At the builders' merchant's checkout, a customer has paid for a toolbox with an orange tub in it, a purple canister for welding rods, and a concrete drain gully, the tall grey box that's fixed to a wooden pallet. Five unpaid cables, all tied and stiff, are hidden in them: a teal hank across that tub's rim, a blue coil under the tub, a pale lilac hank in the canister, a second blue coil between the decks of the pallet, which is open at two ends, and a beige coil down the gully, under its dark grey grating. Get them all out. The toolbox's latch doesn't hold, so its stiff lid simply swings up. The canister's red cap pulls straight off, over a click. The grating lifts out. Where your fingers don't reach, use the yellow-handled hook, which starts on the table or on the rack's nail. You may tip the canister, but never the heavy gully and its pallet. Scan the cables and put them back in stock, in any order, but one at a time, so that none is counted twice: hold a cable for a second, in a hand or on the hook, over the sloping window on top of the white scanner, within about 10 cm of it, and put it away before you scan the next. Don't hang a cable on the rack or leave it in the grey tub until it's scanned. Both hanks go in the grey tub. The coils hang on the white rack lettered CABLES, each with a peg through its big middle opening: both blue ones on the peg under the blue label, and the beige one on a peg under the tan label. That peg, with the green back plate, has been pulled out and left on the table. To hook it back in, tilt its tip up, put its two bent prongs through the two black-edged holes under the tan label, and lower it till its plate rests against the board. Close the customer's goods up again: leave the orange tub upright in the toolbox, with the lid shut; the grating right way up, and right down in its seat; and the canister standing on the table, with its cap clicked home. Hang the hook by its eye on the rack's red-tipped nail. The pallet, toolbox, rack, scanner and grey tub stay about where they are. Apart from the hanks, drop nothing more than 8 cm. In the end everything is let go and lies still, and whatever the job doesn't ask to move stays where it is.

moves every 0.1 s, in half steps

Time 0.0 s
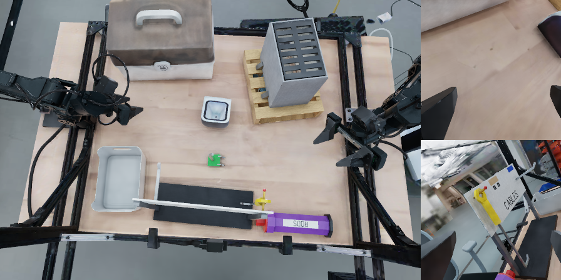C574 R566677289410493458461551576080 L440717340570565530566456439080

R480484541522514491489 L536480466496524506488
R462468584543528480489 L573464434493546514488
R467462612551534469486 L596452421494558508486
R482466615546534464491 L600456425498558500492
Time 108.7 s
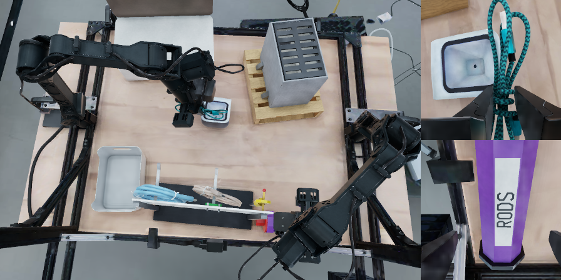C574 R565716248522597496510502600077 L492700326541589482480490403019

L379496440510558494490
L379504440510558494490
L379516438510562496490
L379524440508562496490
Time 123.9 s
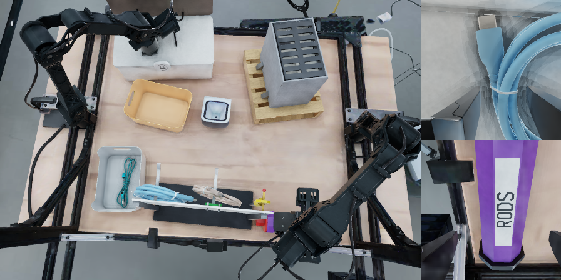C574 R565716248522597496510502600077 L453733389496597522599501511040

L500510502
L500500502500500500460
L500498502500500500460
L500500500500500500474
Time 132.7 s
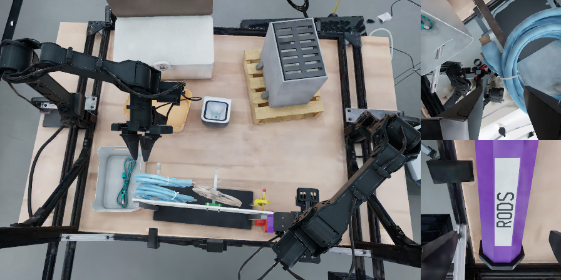C574 R565716248522597496510502600077 L453692292495538408581448474035

L473536529529534445500
L469534526530538449500
L469534530530540450500
L470532534530544450500
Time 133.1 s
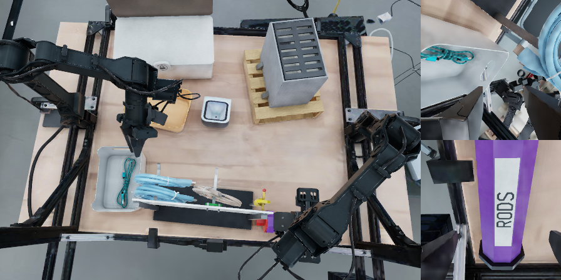C574 R565716248522597496510502600077 L446698297489559420548432444035

L470528536528548453500
L470526538526552457500
L470524542528552459500
L472522545526554459500
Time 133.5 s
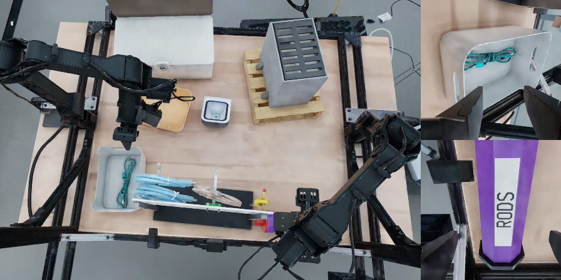C574 R565716248522597496510502600077 L439702304483576437502437423035

L474518545526554461500
L476516547526556465500
L478514549526558465500
L482512551526558467500
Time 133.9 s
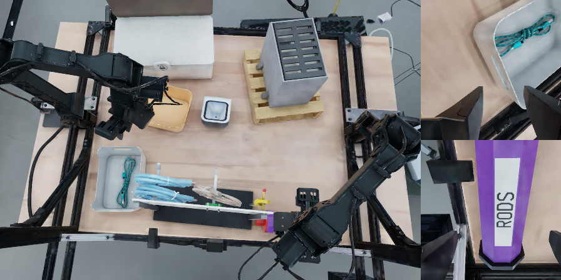C574 R565716248522597496510502600077 L434705313483590459457456421035

L485512553527558469500
L489508555527560471500
L489506555529562473500
L493502554529560473496
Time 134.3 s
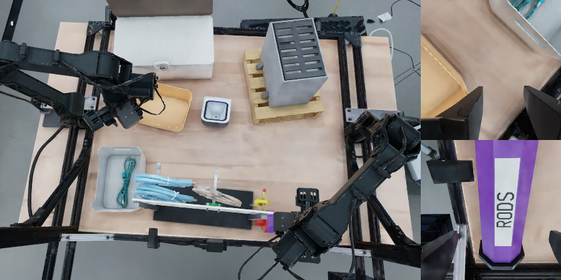C574 R565716248522597496510502600077 L430707323490598482421481442035

L497500554529560473500
L499500554529560475500
L499498554531562478500
L501496552533560480500
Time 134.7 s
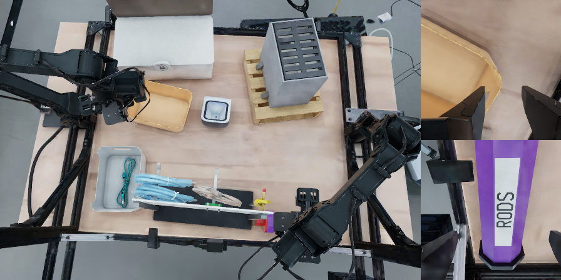C574 R565716248522597496510502600077 L429708335503600503402503479032

L502496550533560480500
L504496548533560480500
L504498548535560482500
L503498528521538489500
